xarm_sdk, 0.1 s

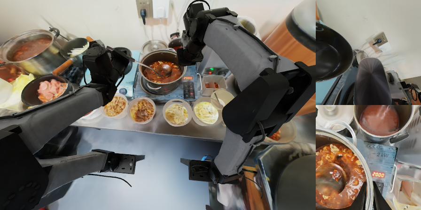R 476 -88 170, 39 8 -92, 18 -98 0, 14. L 461 191 241, 99 -9 -14, 6 -58 81, 10. Camera 58 -2 551, 43 7 -90, 8 -100 -4
right.set_servo_cartesian([475.7, -88.4, 170.4, -179.7, -23.6, 10.4])
right.set_gripper_position(132)
left.set_servo_cartesian([461.3, 191.4, 241.1, 100.0, -34.2, 78.8])
left.set_gripper_position(97)

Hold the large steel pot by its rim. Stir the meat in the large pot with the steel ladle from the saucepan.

right.set_servo_cartesian([475.9, -90.4, 171.4, -180.1, -23.7, 10.6])
right.set_gripper_position(0)
left.set_servo_cartesian([465.2, 191.9, 229.9, 101.3, -32.4, 77.1])
left.set_gripper_position(0)
